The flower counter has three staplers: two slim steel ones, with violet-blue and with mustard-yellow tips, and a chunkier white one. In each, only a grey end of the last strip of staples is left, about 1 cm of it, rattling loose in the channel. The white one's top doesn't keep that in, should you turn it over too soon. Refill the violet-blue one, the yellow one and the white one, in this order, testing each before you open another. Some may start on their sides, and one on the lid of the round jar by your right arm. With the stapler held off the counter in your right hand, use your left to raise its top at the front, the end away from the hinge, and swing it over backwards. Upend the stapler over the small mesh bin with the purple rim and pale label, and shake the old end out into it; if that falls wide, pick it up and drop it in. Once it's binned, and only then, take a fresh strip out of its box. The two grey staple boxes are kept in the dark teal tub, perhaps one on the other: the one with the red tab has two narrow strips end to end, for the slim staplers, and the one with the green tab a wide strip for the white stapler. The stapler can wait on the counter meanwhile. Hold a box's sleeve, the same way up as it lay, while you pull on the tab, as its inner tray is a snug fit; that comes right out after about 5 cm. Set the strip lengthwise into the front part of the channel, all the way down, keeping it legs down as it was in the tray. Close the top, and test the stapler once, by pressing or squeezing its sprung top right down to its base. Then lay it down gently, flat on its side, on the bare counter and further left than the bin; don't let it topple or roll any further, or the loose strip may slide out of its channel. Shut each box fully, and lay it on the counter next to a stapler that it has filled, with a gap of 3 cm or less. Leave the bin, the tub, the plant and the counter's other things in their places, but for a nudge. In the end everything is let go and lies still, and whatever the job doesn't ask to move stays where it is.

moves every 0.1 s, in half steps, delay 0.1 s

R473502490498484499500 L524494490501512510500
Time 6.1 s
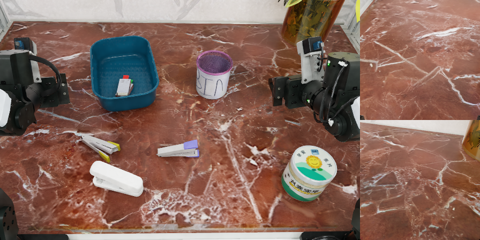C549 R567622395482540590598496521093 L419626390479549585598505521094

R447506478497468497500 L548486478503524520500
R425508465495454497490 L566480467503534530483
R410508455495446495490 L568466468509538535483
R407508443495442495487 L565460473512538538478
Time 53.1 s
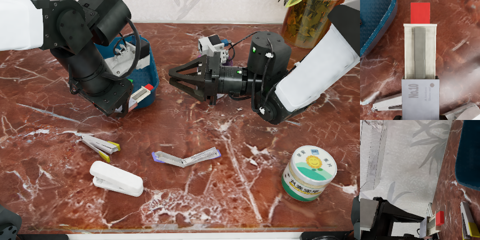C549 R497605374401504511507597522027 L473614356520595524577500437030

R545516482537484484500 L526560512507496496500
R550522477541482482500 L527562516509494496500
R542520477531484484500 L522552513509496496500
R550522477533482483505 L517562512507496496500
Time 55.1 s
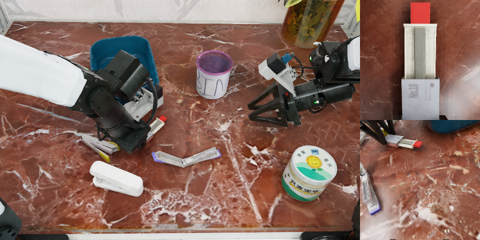C549 R542627370411546503512516598037 L478640356523593528578499438033

R543522466526482487500 L499502502500500502505
R522512466509486494500
R505506464496490499500
R499502465488494503500
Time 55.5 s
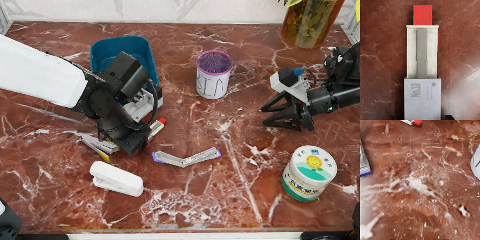C549 R549631370415553506505496600037 L478640357522593529579500438041

R498500468486498503500 L499480496496500501500
R498500468484500504500 L498462492495500503500
R499500471484500504500 L509456502486500510500
R498498476486500503500 L522452515481500515500
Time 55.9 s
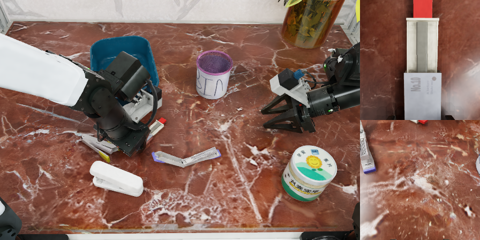C549 R549631368416554504503496600037 L477639356520595526579500438041

R498496484491500504500 L531460523474500519495
R498496490495500503500 L519482512467500525495
R499496496 L500496494469498524495
R498496499 L495496487472498521495
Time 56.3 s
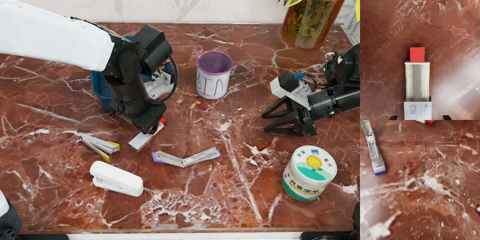C549 R549631365415553501502501600037 L484633363514597518578500438036

R499496502 L495492487476498518495
L499490496478500518495
R499498502 L500488498479500516495
L497490497481500515495
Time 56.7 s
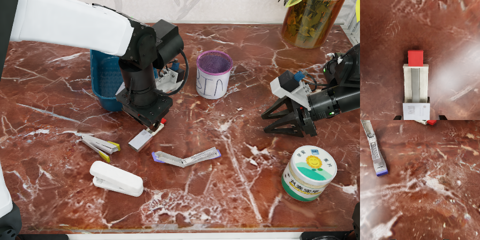C549 R549631365415553501502502600037 L486633364506599509579501438029

L495490497483500513495
L491490498483500513495
L489492499484500512495
L488492495488500509495
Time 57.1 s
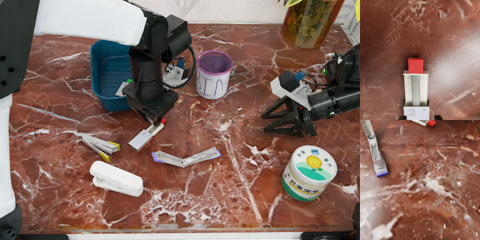C549 R548631365415552501502502600037 L487632366501600503579501438021

L489494490491500506495
L487494491493500504495
L490494494495500503500
L492494494
